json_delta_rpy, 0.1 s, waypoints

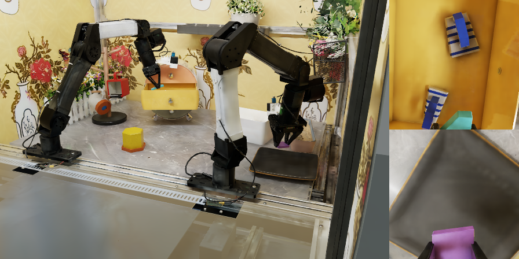R 211 -430 93, 19 15 -97, 61 -80 -1, 35. L 432 116 185, 13 -28 -95, -90 -45 1, 26. Camera -887 -568 528, 87 34 -34, 37 -93 0

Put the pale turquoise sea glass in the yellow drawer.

{"right": {"position": {"x": 0.5, "y": -0.4, "z": 0.7}, "rotation": {"roll": 0.2, "pitch": 0.2, "yaw": 0.0}, "grip": 0.30}, "left": {"position": {"x": 8.0, "y": -3.6, "z": 0.5}, "rotation": {"roll": -1.5, "pitch": -1.1, "yaw": 1.4}, "grip": 0.21}}
